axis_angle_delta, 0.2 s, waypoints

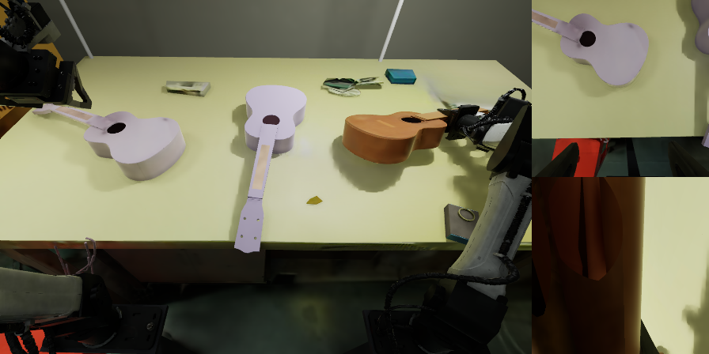R 611 -558 60, 93 25 -29, -29 0 -96, 22. L 278 348 311, 50 1 -87, 1 -100 0, 80. Camera -85 -3 553, 65 1 -76, 2 -100 0

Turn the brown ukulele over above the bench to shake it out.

right position: -0.2 1.2 -1.4; rotation: 0.30 -0.12 0.95 3.6; gripper: 6.3
left position: 0.0 0.0 0.1; rotation: -0.50 0.78 0.37 0.3; gripper: 8.0
